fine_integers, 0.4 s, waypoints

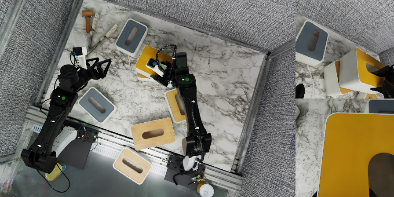R 403 12 180, 7 70 -71, 99 -12 -2, 47. L 356 242 274, 85 -37 -37, -4 -75 66, 93. Camera 167 -29 1199, 10 3 -99, 31 -95 0
40252,1198,17985,-18848,-16564,-7523,4726,35560,24190,27375,21423,4155,12160,9306

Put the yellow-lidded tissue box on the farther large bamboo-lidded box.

40255,1228,17189,-18939,-16525,-7525,6540,35530,24114,27317,21442,4171,12103,9360
